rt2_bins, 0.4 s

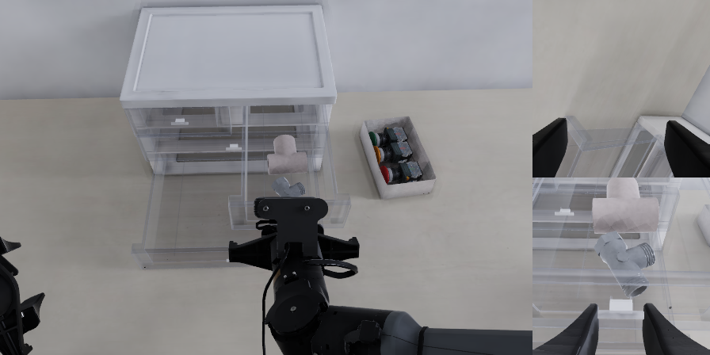R 281 -8 179, 82 0 -57, 0 -100 0, 28. L 208 348 190, 60 9 -79, 72 36 59, 66. Camera 12 32 697, 56 -1 -83, -2 -100 0

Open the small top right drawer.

0 127 128 127 128 128 128 197 128 128 128 128 128 128 82
